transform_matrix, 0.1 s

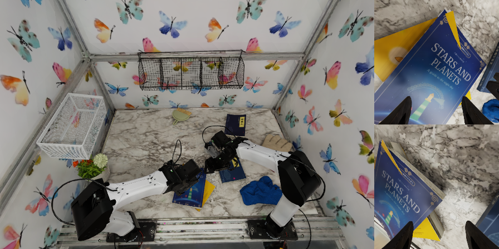R 254 -62 66, -4 39 -92, 37 -85 -37, 66. L 188 59 80, 33 -23 -92, 47 -80 37, 65. Camera -122 64 878, 64 -1 -77, -2 -100 0
right matrix: 0.929 0.367 -0.035 0.254 0.351 -0.851 0.390 -0.062 0.113 -0.374 -0.920 0.066; gripper: 0.066
left matrix: 0.817 0.474 0.329 0.188 0.556 -0.799 -0.229 0.059 0.154 0.370 -0.916 0.080; gripper: 0.065

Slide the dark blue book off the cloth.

right matrix: 0.953 0.302 0.024 0.278 0.267 -0.875 0.405 -0.135 0.143 -0.380 -0.914 0.081
left matrix: 0.904 0.321 0.282 0.233 0.399 -0.870 -0.290 -0.008 0.152 0.375 -0.915 0.087; gripper: 0.066
